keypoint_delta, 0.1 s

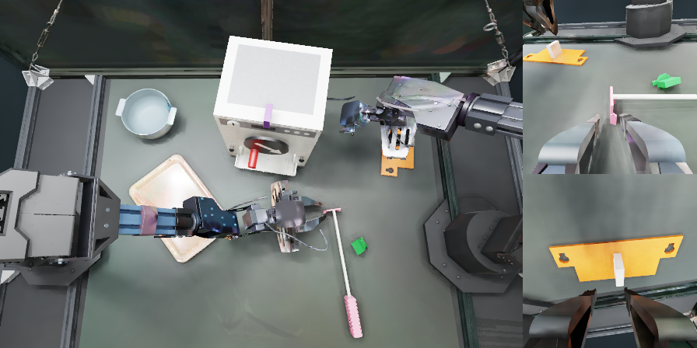R 305 631 225, 43 90 -1, 18 -7 98, 29. L 123 681 66, 91 40 15, 13 6 -99, 21. Camera 703, -1 98 22, 100 1 0

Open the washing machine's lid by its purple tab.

R478495444506503522515486526 L467445503494514483493522492
